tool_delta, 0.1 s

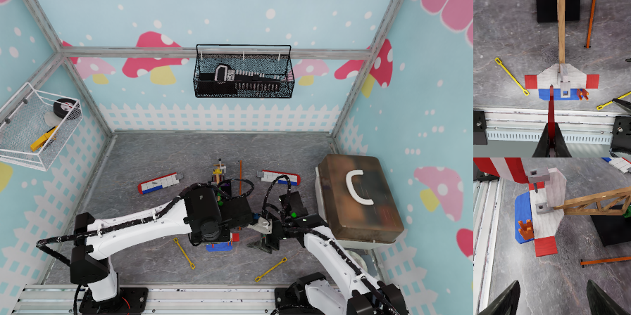R 56 771 290, -76 64 9, 12 1 99, 69. L -65 687 260, -3 98 21, 100 2 5, 4. Camera 883, 1 78 63, 100 -1 0

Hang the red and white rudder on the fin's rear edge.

R500500500500500500501 L499510498500500500496
